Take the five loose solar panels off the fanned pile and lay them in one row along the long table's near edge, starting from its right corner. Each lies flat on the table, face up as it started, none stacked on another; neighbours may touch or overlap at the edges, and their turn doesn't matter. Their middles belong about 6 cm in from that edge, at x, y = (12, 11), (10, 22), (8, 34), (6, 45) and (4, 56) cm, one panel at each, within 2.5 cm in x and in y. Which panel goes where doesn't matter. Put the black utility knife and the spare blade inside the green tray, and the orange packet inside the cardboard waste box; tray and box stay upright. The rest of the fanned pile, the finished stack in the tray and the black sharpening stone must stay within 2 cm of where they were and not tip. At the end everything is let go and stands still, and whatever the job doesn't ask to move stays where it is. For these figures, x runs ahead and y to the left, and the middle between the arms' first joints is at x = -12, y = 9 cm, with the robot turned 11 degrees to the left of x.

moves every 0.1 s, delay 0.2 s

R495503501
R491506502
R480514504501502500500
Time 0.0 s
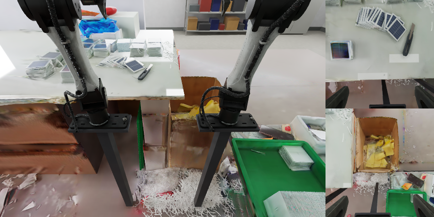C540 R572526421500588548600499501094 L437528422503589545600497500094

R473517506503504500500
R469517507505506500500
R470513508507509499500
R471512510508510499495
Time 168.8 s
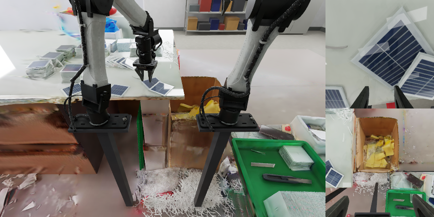C540 R572525421500588548600499502092 L484597420500600498597500476031

L513496494500505498486
L510501496500503498500
L508506497
L506509499
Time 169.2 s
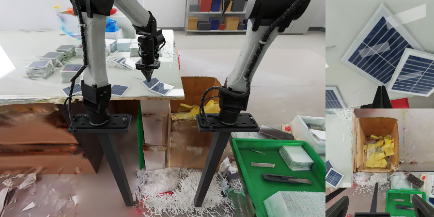C540 R572525421500588548600499502092 L487597419500600498596499471000

L506509500
L507508501
L507509500
L506511500
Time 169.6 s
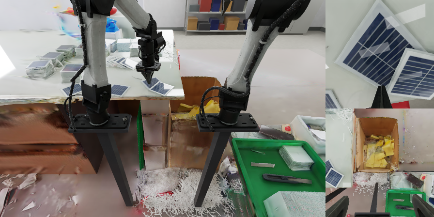C540 R572525421500588548600499502092 L487599418501600498596499470000

L505513499
L505512499
L505510499
L505507499
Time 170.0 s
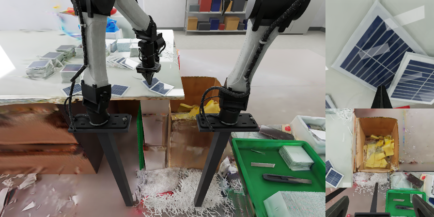C540 R572525421500588548600499502092 L488601418502600499595498470000

L505506498
L504505497
L504505497
L504505497
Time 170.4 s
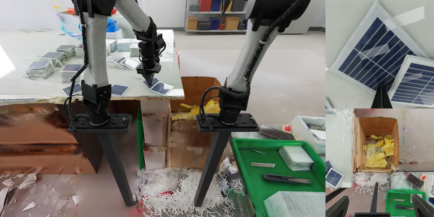C540 R572525421500588548600499502092 L488602419502600500595498470000

L504505497
L504505497
L504505497
L503504498
L502502500
L502501500
L502501500
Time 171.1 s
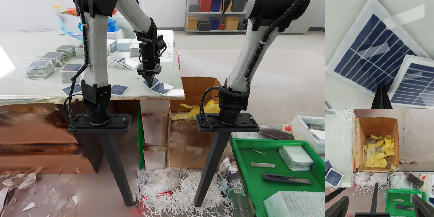C540 R572525421500588548600499502092 L488602418501600499595498470000

L502501500
L502501500
L502501500
L502501500
L502501500
L502501500499500500515
L502501500499500500515
L502501500499500500512
L498501501
L497501501
L497501501
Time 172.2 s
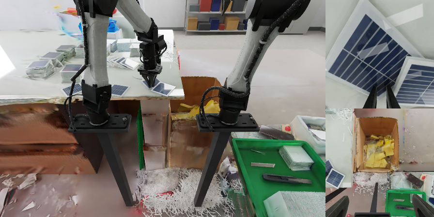C540 R572525421500588548600499502092 L490602418503600498595497469014

L497500501500499502515
L497500501500499502515
L496500501501499503523
L494500502501499504515
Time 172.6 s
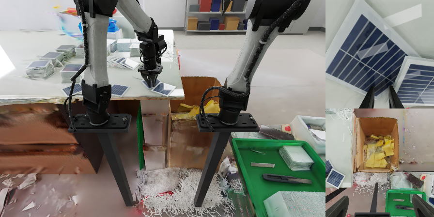C540 R572525421500588548600499502092 L490602418504600497595495469024

L493501502501499504523
L492501502501499505516
L491501502501498505523
L490501502501498505515
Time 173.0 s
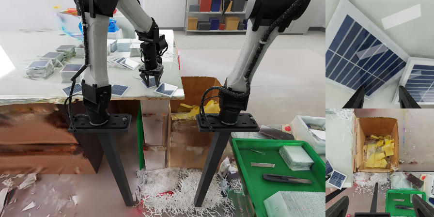C540 R572525421500588548600499502092 L492602417505600497595495468053

L490501502501498505508
L489501502501498505500
L489501502501498505500
L489501502501498505500
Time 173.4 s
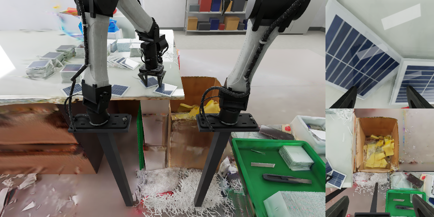C540 R572525421500588548600499502092 L492602417505600498594495468071

L489502502501498505516
L489502502501498505516
L490502501500498504509
L491502501500498504500
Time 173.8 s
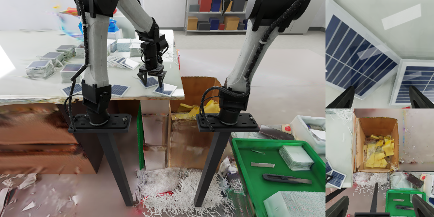C540 R572525421500588548600499502092 L492602418504600498594495467082

L492502500500498504500
L492502500500498503500
L492501500500498503500
L492501500500498503500
L493502500500498503500
L492502500500498503500
L500500500500500500500
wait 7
L499501500501500504500
L499502500502500508500
L504502500502499510500
L508502500502499510500
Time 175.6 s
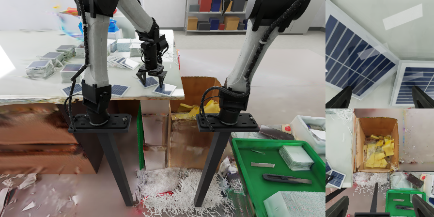C540 R572525421500588548600499502092 L491602418502600499594497467086

L510501500502498508500
L508500499501498506500
L505500499500498505500
L504501499500498504500
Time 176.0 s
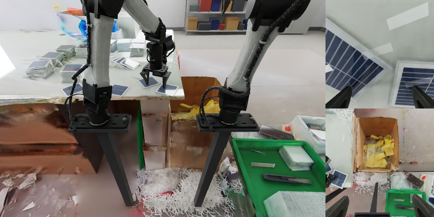C540 R572525421500588548600499502092 L495602418497600501594503466086

L504501499500498504500
L505502499501498503500
L506501499500499503500
L504502499500499503500
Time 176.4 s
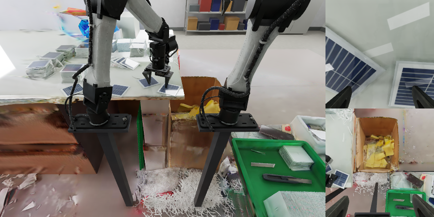C540 R572525421500588548600499502092 L498602418496600501594504467086

L502502499500499503500
L499501498500499503500
L498502498500499503500
L498502498500499503500
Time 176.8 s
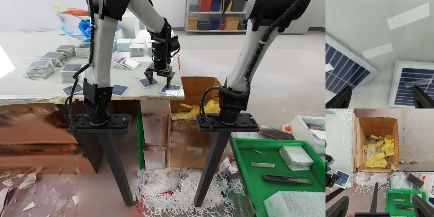C540 R572525421500588548600499502092 L500602418496600501594504467086

L500500500500500500500
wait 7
L497500500500500501500
L494501499500500502500
L490501499501499503500
L486501498501499504500
L485496498501499505500
L485490498501499505500
L485480499501500505500
L484470501501500505500
L480470509501501504476
L481470521503501502476
L480474530504502500464
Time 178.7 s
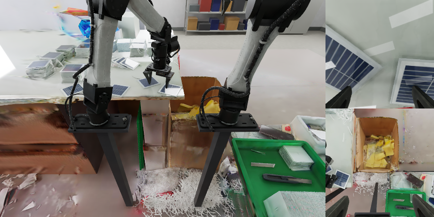C540 R572525421500588548600499502092 L498601417492600498594507467081

L481478533504503500476
L481484532503505500465
L481489531502506501477
L482497527500506502471
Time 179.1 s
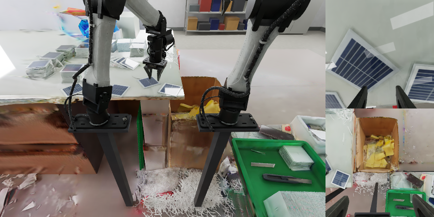C540 R572525421500588548600499502092 L493596425493600501594507468035

L483500523500505502482
L488498516501504502494
L492501510501504502500
L496503509502503501500
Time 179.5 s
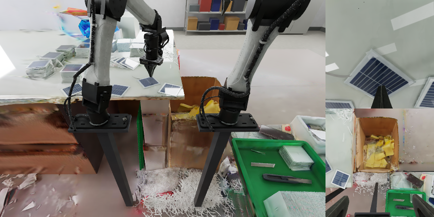C540 R572525421500588548600499502092 L488597433493600500593507465000

L497506508502502500500
L498506509503501500500
L497505509503501500500
L496507507
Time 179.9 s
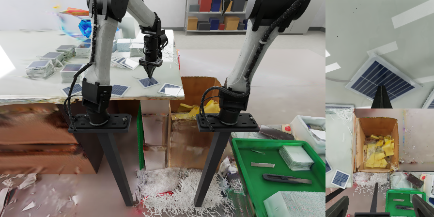C540 R572525421500588548600499502092 L488600433492600499593507463000

L495508505
L494509504
L494508504
L495505504
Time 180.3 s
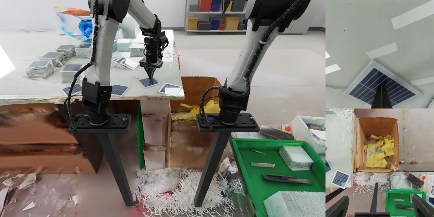C540 R572525421500588548600499502092 L488602434492600500592507462000

L495504504
L495504504
L495504504
L495504504
L494504503
L494504503
L494504503
L493504497
L492504492
L490504481
L489503472
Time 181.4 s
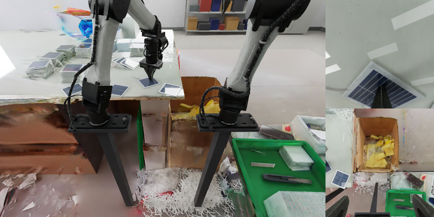C540 R572525421500588548600499502092 L488603434493600501592507462000

L487503463498500503500
L486502457496499503500
L488503455496499503500
L489503455496499503500
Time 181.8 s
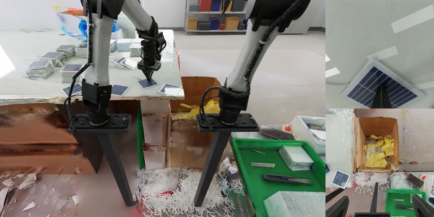C540 R572525421500588548600499502092 L486602430495600506592507462000

L491503464496499502500
L492502467495498502500
L493502470495498502500
L493501468495498502500
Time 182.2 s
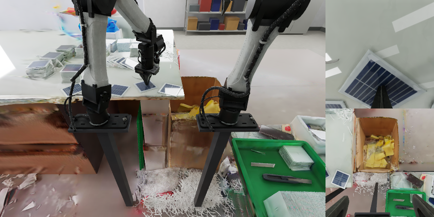C540 R572525421500588548600499502092 L484602421493600506592509461000

L493500469495498502500
L493499472495498502500
L493499475495498501500
L494499475495498501500
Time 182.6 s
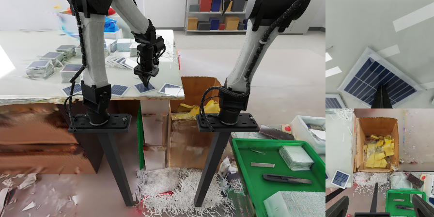C540 R572525421500588548600499502092 L483602417492599507592510462000

L494499475495498501500
L495499476495499501500
L495499479495499501500
L495500481495499501500
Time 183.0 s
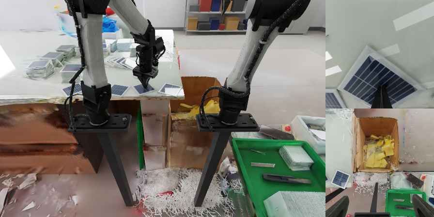C540 R572525421500588548600499502092 L482602414492599506592510462000

L496500482495499500500
L496500483495499500500
L500500500500500500500
hold
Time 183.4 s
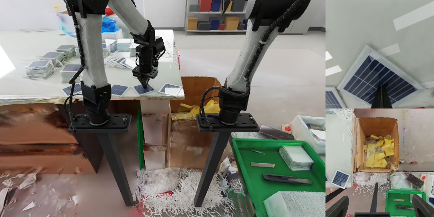C540 R572525421500588548600499502092 L482602413492599506592510462000

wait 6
L501494499
L500489499
L499476500
L499462500
L496450502501499499514
L492442503504499498507
L485442502506497497509
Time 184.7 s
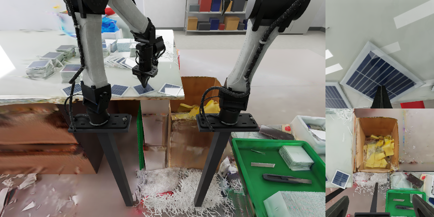C540 R572525421500588548600499502092 L482599413490599504592511462001

L478444501506495497500
L473448501507495496513
L472449502508495496510
L472450502509496496515
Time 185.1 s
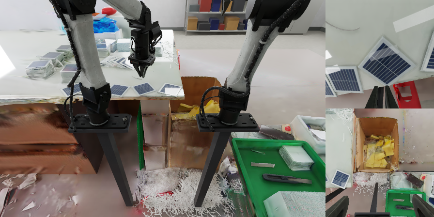C540 R572525421500588548600499502092 L479586414493599508594510466013

L473449504509496496510
L473450504510496496514
L472450503510496495509
L472450502510496495514
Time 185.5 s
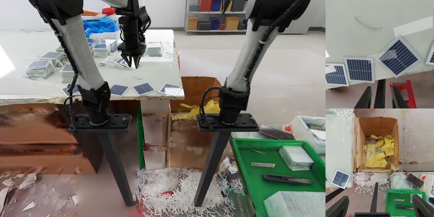C540 R572525421500588548600499502092 L470575416495599515596509474031

L473450502510497495510
L474450502511497495514
L475451501511497496510
L475450500511497496514
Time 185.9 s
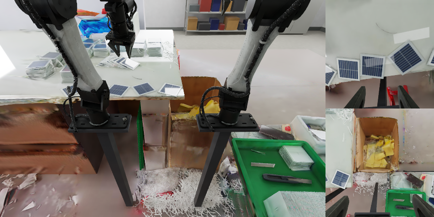C540 R572525421500588548600499502092 L461564418497598521598507482048

L475449500511497496510
L475449500511497495514
L475450499512497495510
L476450498512498496514
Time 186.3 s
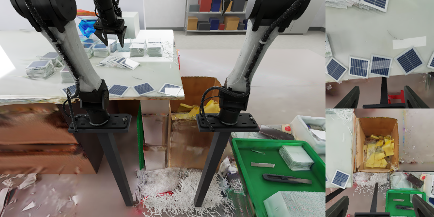C540 R572525421500588548600499502092 L452553421499596528599504490066

L478450498512498496509
L479450498512498496513
L479452498512498496509
L485462498509500497509
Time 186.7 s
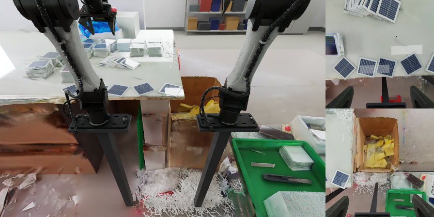C540 R572525421500588548600499502092 L443541422500594535600500498083

L490471498507501498505
L498481498505503498500
L500485497505502499500
L502486497505502500500
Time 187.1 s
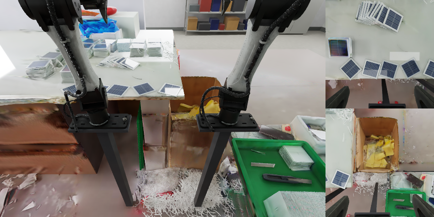C540 R572525421500588548600499502092 L436532423501591541600498502093

L502486498505502500500
L501486498505502500500
L501485499506502500500
L501485499506502500500
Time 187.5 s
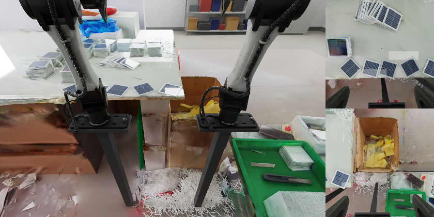C540 R572525421500588548600499502092 L436532422503591540600497502093

L501485499506501501500
L501485499506501501500
L500485499506501501500
L500485499506501501500
L500485499506501501500
L500485499506501501500
L500485499506501501500
L500485499506501501500
L500485499506501501500
L501487499505501501500
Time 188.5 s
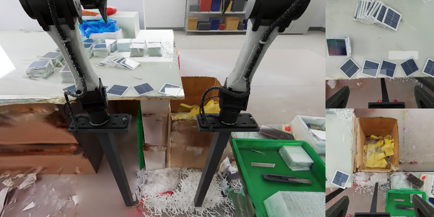C540 R572525421500588548600499502092 L437532422503591541600496501093

L501490498504501500500
L501492497503501500500
L501494497
L501494497
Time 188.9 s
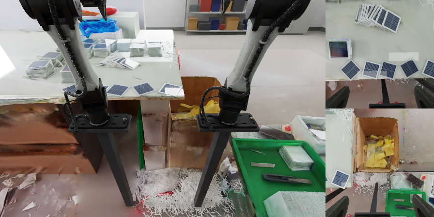C540 R572525421500588548600499502092 L436530423503590543600497500093

L501494497
L501494497
L501494497
L501494497
L501494497
L501495497
L500496498
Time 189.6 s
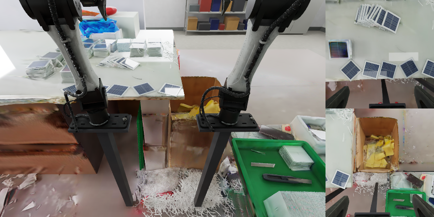C540 R572525421500588548600499502092 L437530423503590543600497500093

hold
hold
hold
hold
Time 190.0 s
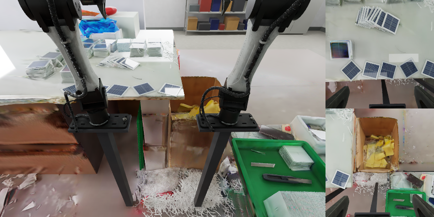C540 R572525421500588548600499502092 L437528422503589545600497500093

hold
hold
hold
hold
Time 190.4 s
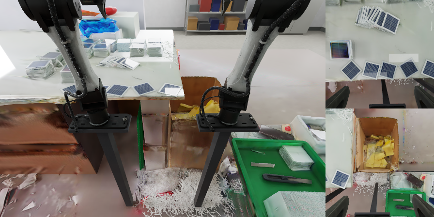C540 R572525421500588548600499502092 L437528422503589545600497500093

done
